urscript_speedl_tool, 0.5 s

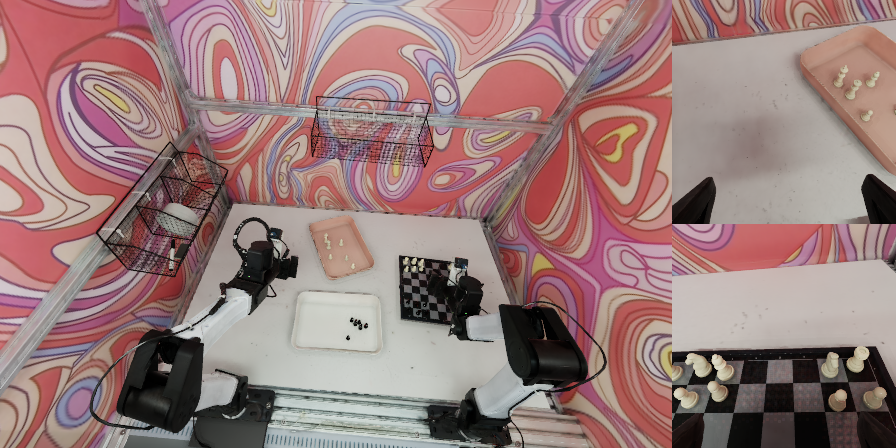R 391 810 475, 8 40 91, 99 6 -12, 91. L -156 730 491, 15 55 82, 98 2 -19, 91. Camera 882, 2 76 65, 100 -3 0

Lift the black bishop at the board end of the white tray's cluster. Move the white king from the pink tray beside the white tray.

speedl(in_tool([0.000, 0.000, 0.000, 0.00, 0.00, 0.00]), a=5) # right
rq_move(0) # right
speedl(in_tool([0.010, 0.105, 0.027, -0.20, -0.32, 0.19]), a=5) # left
rq_move(0) # left
